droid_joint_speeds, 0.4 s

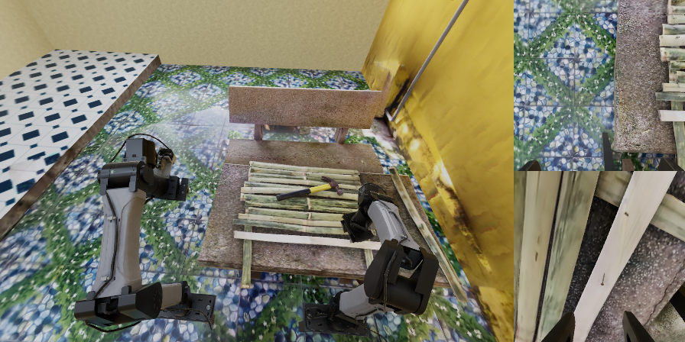R joints -15 91 67 -65 3 56, 264 -336 91, 0 -4 -100, -95 -33 2, 41. L joints 12 77 99 -84 6 10, 277 304 305, 46 0 -89, 1 -100 1, 92. Camera -77 17 859, 64 3 -77, 7 -100 2

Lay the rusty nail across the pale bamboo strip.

[0.00, 0.05, -0.11, 0.16, 0.00, 0.04, 0.80, 0.00, 0.00, 0.00, 0.00, 0.00, 0.00, 0.00]
